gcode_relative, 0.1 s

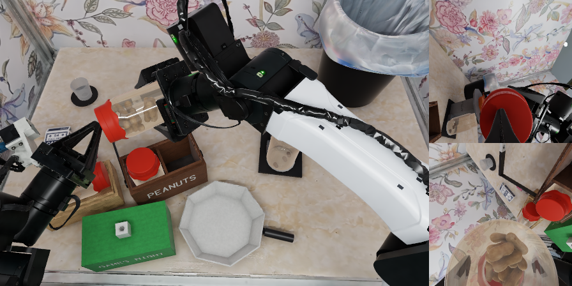R 319 124 297, 27 74 -61, -61 -36 -71, 72. L 273 217 290, 88 -45 13, -22 -16 96, 0. Camera 3 -1 710, 51 3 -86, 3 -100 -2

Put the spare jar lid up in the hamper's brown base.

T1 G91 G1 X0.0 Y0.0 Z0.0 A0.0 B0.0 C0.0 S61.2
T2 G91 G1 X-1.4 Y1.0 Z0.1
